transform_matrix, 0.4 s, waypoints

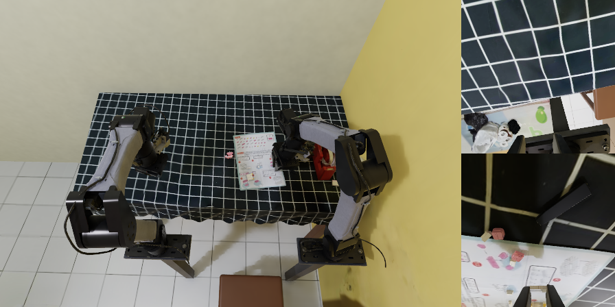R 289 -121 36, -7 24 -97, -95 -30 0, 15. L 201 292 137, -1 0 -100, -25 -97 0, 25. Camera -174 30 879, 52 2 -85, 3 -100 -1
right matrix: 0.295 -0.953 -0.071 0.289 -0.923 -0.304 0.236 -0.121 -0.247 -0.004 -0.969 0.036; gripper: 0.015
left matrix: 0.967 -0.254 -0.009 0.201 -0.254 -0.967 0.001 0.292 -0.009 0.001 -1.000 0.137; gripper: 0.025

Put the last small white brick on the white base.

right matrix: 0.549 -0.827 0.120 0.289 -0.836 -0.540 0.100 -0.118 -0.018 -0.155 -0.988 0.055; gripper: 0.012
left matrix: 0.967 -0.254 -0.009 0.201 -0.254 -0.967 0.000 0.292 -0.009 0.002 -1.000 0.137; gripper: 0.026
